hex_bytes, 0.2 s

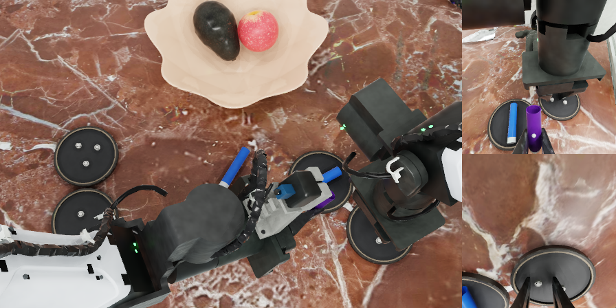R 186 700 172, 1 100 -2, 49 -2 -87, 23. L 88 631 169, 84 39 37, 40 0 -92, 13. Camera 718, -1 94 35, 100 1 0

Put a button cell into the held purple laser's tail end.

7F87FF808800800800BF1800800800800800800ED1
